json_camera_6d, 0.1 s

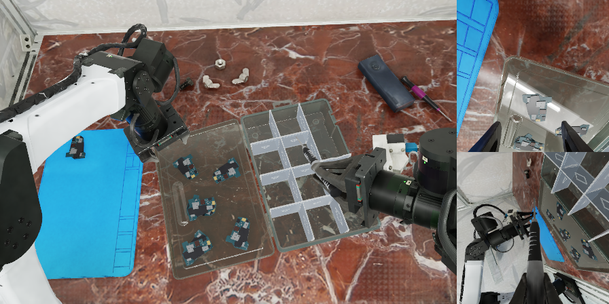R 141 32 569, -72 -22 66, 28 78 56, 14. L -120 -7 751, 19 42 89, 84 -54 7, 59. Camera 726, -6 -46 -89
{"right": {"position": [0.141, 0.032, 0.569], "rotation": [0.639, -0.588, 0.496, 0.277, 0.777, 0.565], "gripper": 0.014}, "left": {"position": [-0.120, -0.007, 0.751], "rotation": [-0.511, -0.732, 0.451, 0.838, -0.541, 0.073], "gripper": 0.059}}

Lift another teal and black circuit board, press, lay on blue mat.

{"right": {"position": [0.141, 0.032, 0.569], "rotation": [0.638, -0.589, 0.496, 0.277, 0.776, 0.566], "gripper": 0.000}, "left": {"position": [-0.109, -0.002, 0.760], "rotation": [-0.533, -0.704, 0.469, 0.823, -0.560, 0.094], "gripper": 0.060}}
